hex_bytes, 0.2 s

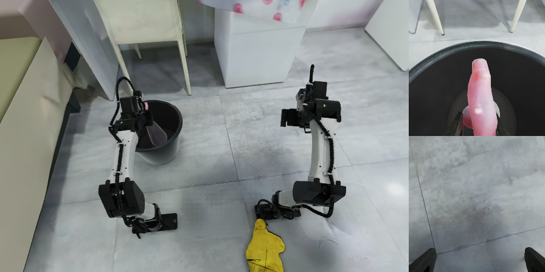R 353 681 500, 6 88 47, 99 0 -12, 93. L -287 722 579, -3 66 75, 100 -1 5, 28. Camera 1003, -2 84 54, 100 2 0

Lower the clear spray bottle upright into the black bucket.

80080080080080080001D6DD8018C27FC7EA7F5FFF
